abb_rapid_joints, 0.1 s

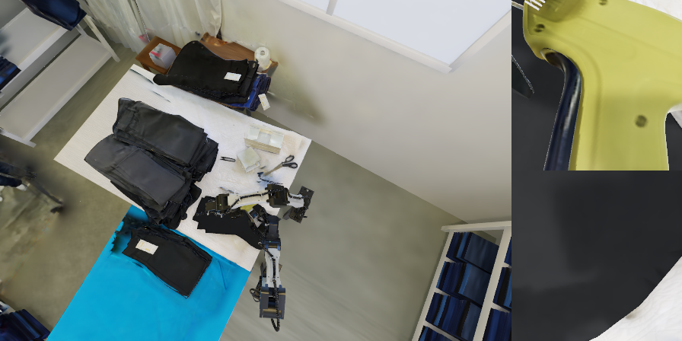R joints 33 123 110 -89 2 -9, 311 -37 107, -16 -14 -98, 67 -75 0, 70. L joints -67 76 35 -8 -34 -31, 213 -29 103, 73 -28 -62, -37 -93 -2, 58. Camera 148 72 1364, 13 -26 -96, -89 -45 0
T_ROB_R: MoveAbsJ [32.8,123.4,109.8,-88.6,2.0,-8.7], vmax, fine, tool0;
T_ROB_R: g_MoveTo 70.4;
T_ROB_L: MoveAbsJ [-67.0,76.4,35.2,-7.7,-34.3,-31.4], vmax, fine, tool0;
T_ROB_L: g_MoveTo 58.5;

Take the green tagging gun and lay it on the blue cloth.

T_ROB_R: MoveAbsJ [30.8,115.4,108.2,-87.1,1.1,-14.4], vmax, fine, tool0;
T_ROB_R: g_MoveTo 38.1;
T_ROB_L: MoveAbsJ [-67.0,76.2,34.9,-8.0,-33.3,-32.6], vmax, fine, tool0;
T_ROB_L: g_MoveTo 18.0;
